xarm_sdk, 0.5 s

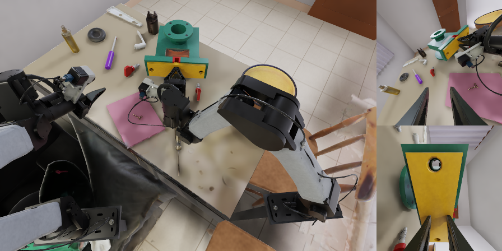R 435 30 103, 99 -10 1, -1 1 100, 30. L 345 257 162, 74 -60 -31, -67 -62 -40, 39. Camera -26 46 605, 46 -7 -89, -8 -100 4
right.set_servo_cartesian([434.9, 29.8, 103.5, 89.6, 0.4, 84.1])
right.set_gripper_position(279)
left.set_servo_cartesian([345.4, 257.4, 161.6, -127.8, -59.5, -95.2])
left.set_gripper_position(363)

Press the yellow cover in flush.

right.set_servo_cartesian([459.8, 22.9, 88.0, 90.3, 1.1, 83.3])
right.set_gripper_position(277)
left.set_servo_cartesian([345.4, 257.4, 161.6, -127.9, -59.6, -95.0])
left.set_gripper_position(367)
